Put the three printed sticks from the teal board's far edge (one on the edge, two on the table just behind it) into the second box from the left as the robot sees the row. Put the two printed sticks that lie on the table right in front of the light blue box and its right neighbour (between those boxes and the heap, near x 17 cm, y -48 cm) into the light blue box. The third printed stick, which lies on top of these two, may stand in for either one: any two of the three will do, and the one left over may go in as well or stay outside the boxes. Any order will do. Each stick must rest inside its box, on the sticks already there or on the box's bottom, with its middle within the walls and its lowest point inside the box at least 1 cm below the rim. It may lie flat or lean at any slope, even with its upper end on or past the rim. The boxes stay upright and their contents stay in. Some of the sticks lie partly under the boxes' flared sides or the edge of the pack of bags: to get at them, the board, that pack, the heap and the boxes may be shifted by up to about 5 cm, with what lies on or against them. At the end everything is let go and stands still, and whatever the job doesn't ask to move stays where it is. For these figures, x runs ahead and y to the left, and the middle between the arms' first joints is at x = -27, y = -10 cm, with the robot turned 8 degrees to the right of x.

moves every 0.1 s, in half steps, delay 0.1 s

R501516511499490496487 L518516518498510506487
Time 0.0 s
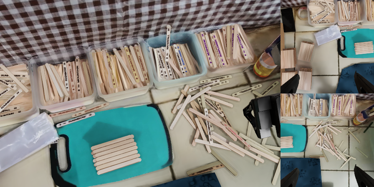C564 R563614300488587548597500525092 L431614268489588547598501521092

R501530523500480492487 L535534536497520510487
R500542534501472488493 L547546547498526514493
R499530523500478492500 L527532529497516512500
R500528521500476492486 L526532526496514513486
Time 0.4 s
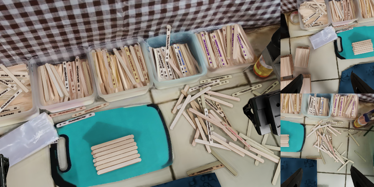C564 R563620303488588545594495534079 L438620274492588547600505508079

R500528527503472490487 L530534538497518516487
R499538533501468488494 L542548548497524518494
R498530522500474492500 L524536532496516513500
R498530522500474492486 L523538530494516515486
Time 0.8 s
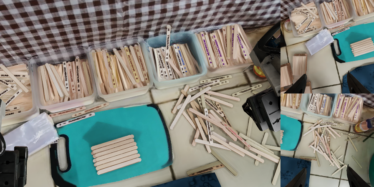C564 R564625308488589544589490545066 L445626281492588548599511496067

R498530527503472490486 L530538540497522518486
R499540533503468490494 L542550550496528520494
R498530520500476494500 L526540531494518515500
R498530520500474492487 L524538530493518517487
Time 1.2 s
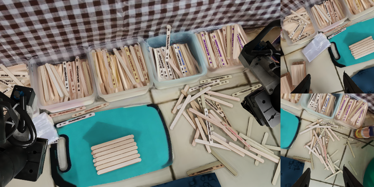C564 R564631312487590542582486556053 L451632287492588547597518484053

R498530529503472490487 L532538541497522518487
R499542533501468490493 L542548550496528520493
R498532522500474494500 L526540531495520515500
R498530520500474492486 L526538531495520515486
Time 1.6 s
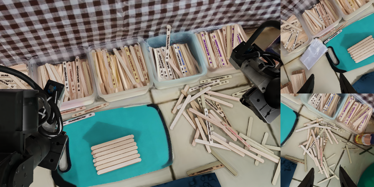C564 R564637316487590541573482565040 L457638294491588547593524472040

R498528527504472493487 L534538539497522518486
R499540533503468490494 L546548549496528520493
R498534522500474494500 L531538536495522515500
R500542529499468489486 L531532536497520516493
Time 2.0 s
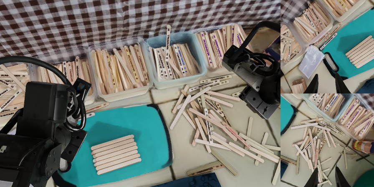C564 R564642320486591540563477574027 L464645300491588546587529460027

R502550542502462486486 L537528544500520515493
R503564553501456484481 L547532553501522517490
R505568554501452482487 L546526557502522515493
R504544537501464488500 L529502544505516510500
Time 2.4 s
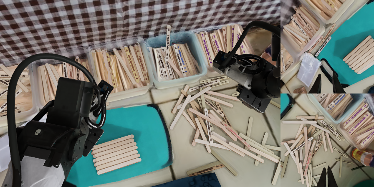C564 R565652328486592536546474585000 L471654306490589544580533450014

R503538538504462487500 L528498546507516511494
R504540549506458485500 L535502552507518511494
R503552559505452483500 L548514562506522514491
R503552561506450481500 L551526561504524516495
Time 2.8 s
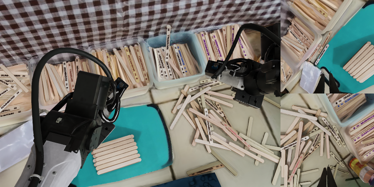C564 R565663332486594531527473593000 L476657311490589545573537443000

R501534559510452482500 L550530565503528518500
R499524554511456483500 L548530569503532518500
R498516548511460484500 L543528565503532518500
R497524547511458483500 L534536560502536521500
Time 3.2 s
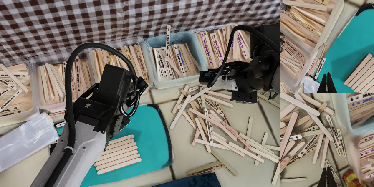C564 R566672338486595528505472596000 L484665320490589545561541432000

R494532548510454480500 L524540559503542524500
R491538545509450478500 L511546553503548526500
R487538544509448478500 L503548545500550527500
R489532536509462484500 L499546539498552529500
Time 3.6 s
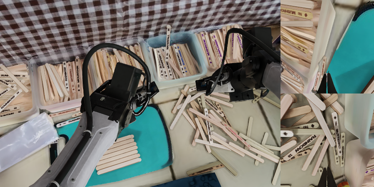C564 R566681341489596526481472594000 L487674326491588547540546421000

R491526531509476490500 L498546535498550529500
R493512523508486494500 L496530528498538520500
R494518515505492497500 L494524521500524513500
R493526508502494499500 L494522519503512505500
